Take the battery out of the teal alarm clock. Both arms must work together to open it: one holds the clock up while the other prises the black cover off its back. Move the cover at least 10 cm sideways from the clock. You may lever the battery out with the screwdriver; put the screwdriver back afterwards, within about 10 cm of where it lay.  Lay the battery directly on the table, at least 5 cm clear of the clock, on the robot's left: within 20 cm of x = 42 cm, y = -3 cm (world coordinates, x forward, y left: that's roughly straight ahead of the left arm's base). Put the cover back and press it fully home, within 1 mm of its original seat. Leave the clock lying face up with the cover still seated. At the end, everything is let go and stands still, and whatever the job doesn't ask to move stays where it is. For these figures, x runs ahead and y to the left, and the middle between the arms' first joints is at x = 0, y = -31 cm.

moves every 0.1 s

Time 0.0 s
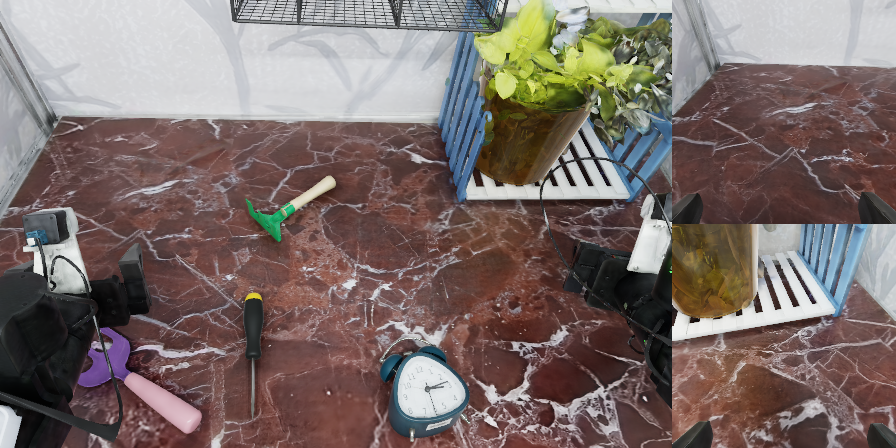C550 R594621342522540589597497477092 L429617336485527595599503515092

L514497495494501497500
L528494490489502495500
L533491489487502494500
L533494489483500493500
L530507485477498493500
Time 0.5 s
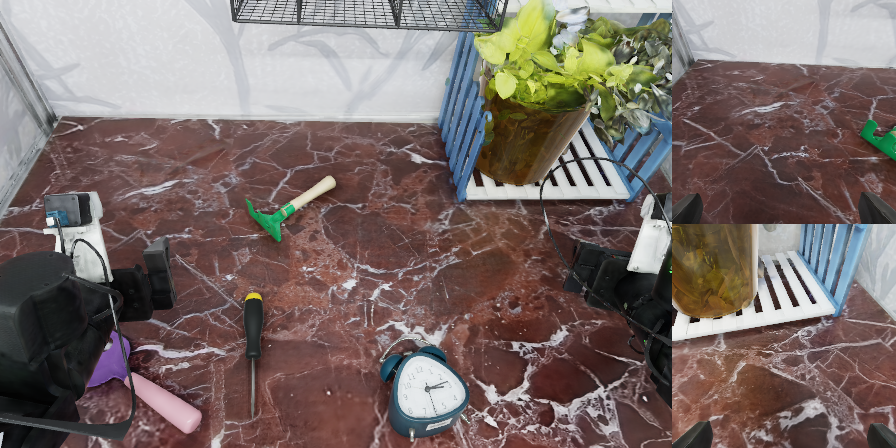C550 R594621342522540589597497477092 L439611335492532594600499508092

L526512483476498494500
L526511481476498495500
L527509480476497495500
L526506481479497495500
L527504481479497495500
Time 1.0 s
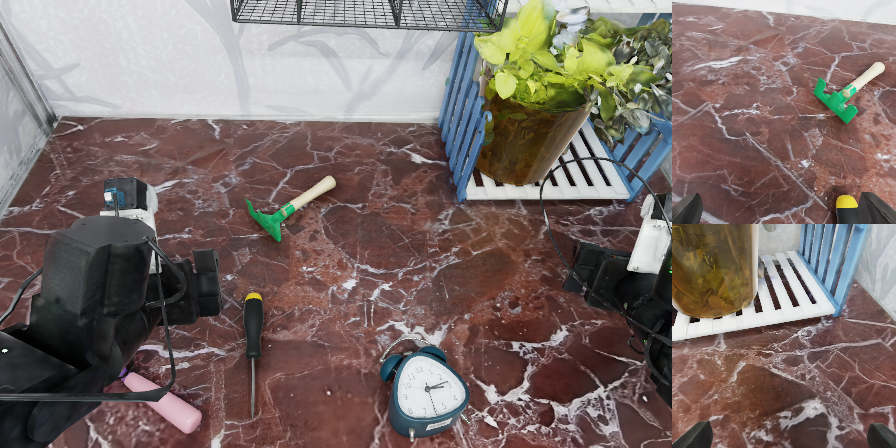C550 R594621342522540589597497477092 L456611329501558582600491505092

L527505480478496495500
L525505482480496497500
L527505481480496497500
L527506480479496497500
L525504482481496497500
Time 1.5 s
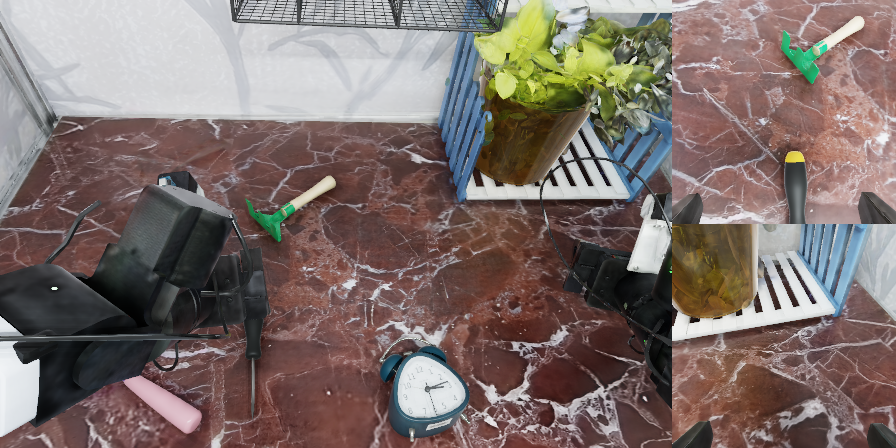C550 R594621342522540589597497477092 L470611324505575566599487507092

L528503482480497496500
L531504479479497496500
L530504481480498496500
L532505479479498496500
L532506478478498497500
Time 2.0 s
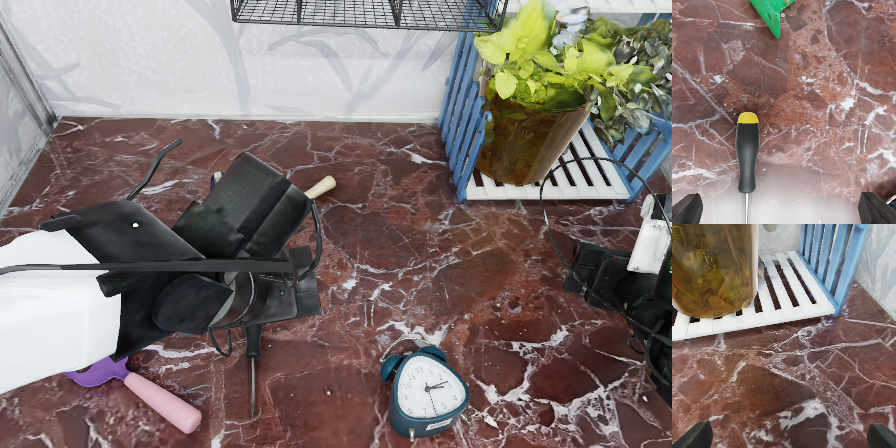C550 R594621342522540589597497477092 L484612319510587548598483511092

L530505480480498497500
L532506478479499497500
L532506476478498498500
L531505478480498498500
L533507477479499499500
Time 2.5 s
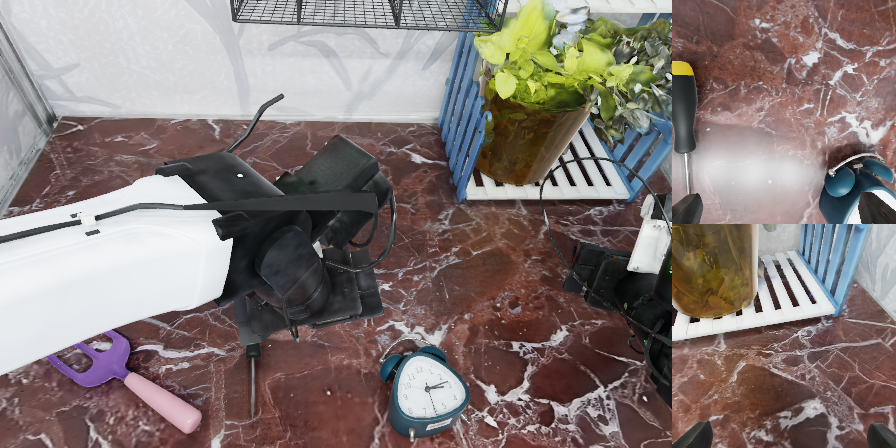C550 R594621342522540589597497477092 L499613314514595527597481515092

L532508475477498499500
L530507478479498500500
L531509476478498500500
L530509475478498501500
L530509476479499501500
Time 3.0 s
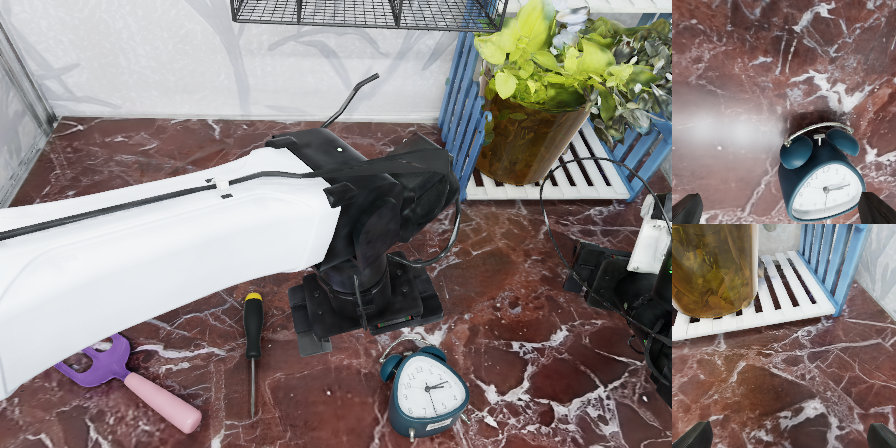C550 R594621342522540589597497477092 L514616310518598506596481520092

L519507479483499502500
L513506480485499502500
L510505482486498503500
L512505484488498502500
L511506485489499503500
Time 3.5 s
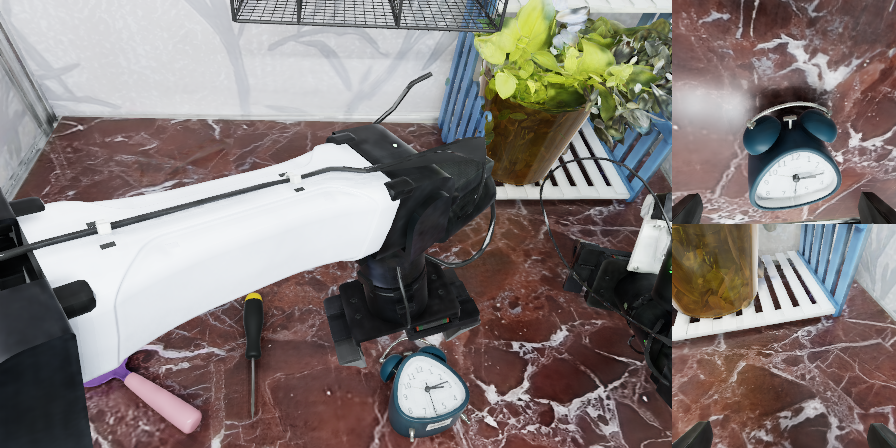C550 R594621342522540589597497477092 L522618306519598493596483523092

L508506485489499503500
L506504488491499503500
L505504488491499503500
L504504488492500503500
L505504488492500503500
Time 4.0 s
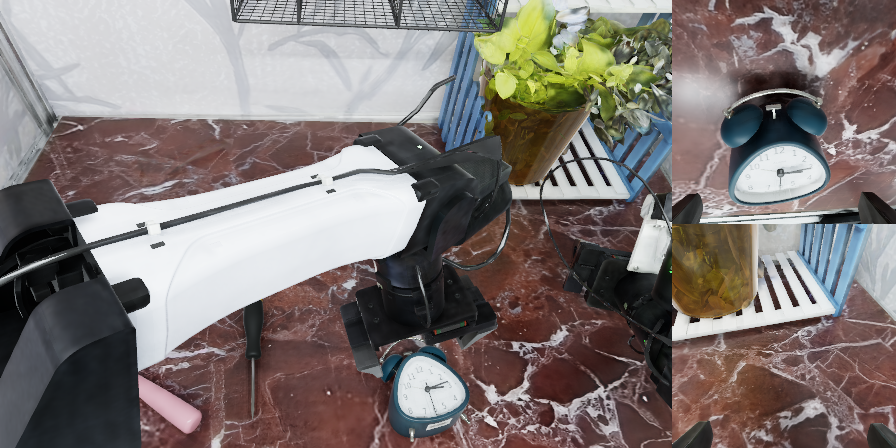C550 R594621342522540589597497477092 L526619304520597487596484524092

L503504489492500504500
L500504490494500504500
L497503491495499504500
L495503491495499504500
L495503491496500504500
